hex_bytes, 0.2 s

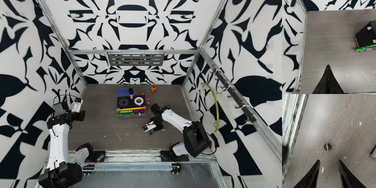R 110 817 314, -21 97 -10, -44 0 90, 45. L -413 675 369, 1 77 64, 100 5 -7, 0. Camera 891, 1 77 63, 100 -1 0

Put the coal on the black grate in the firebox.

8008008008008008008067FD7FD7FE7F97FA7FBFFF
